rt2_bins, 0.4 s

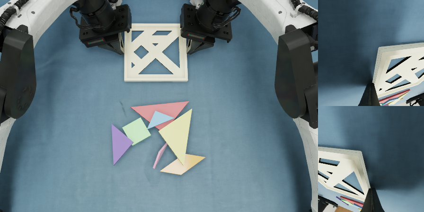R 389 -73 16, -24 32 -92, -9 -95 -31, 0. L 389 76 14, -23 -31 -92, 10 -95 30, 0. Camera 2 1 853, 30 -1 -96, 0 -100 1

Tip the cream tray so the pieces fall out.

0 126 111 132 124 128 128 255 126 145 132 134 127 129 255
